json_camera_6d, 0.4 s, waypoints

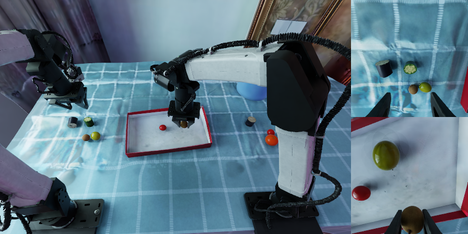R 32 28 596, 4 65 76, 99 8 -12, 28. L -349 -39 578, 1 54 84, 100 -3 1, 55. Camera 551, 1 -61 -80
{"right": {"position": [0.032, 0.028, 0.596], "rotation": [0.135, -0.757, 0.639, 0.990, 0.080, -0.115], "gripper": 0.028}, "left": {"position": [-0.349, -0.039, 0.578], "rotation": [-0.029, -0.842, 0.538, 1.000, -0.028, 0.011], "gripper": 0.055}}

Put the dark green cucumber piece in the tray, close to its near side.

{"right": {"position": [0.037, 0.019, 0.585], "rotation": [0.134, -0.777, 0.615, 0.991, 0.107, -0.081], "gripper": 0.024}, "left": {"position": [-0.349, -0.020, 0.600], "rotation": [-0.039, -0.804, 0.593, 0.999, -0.029, 0.026], "gripper": 0.051}}
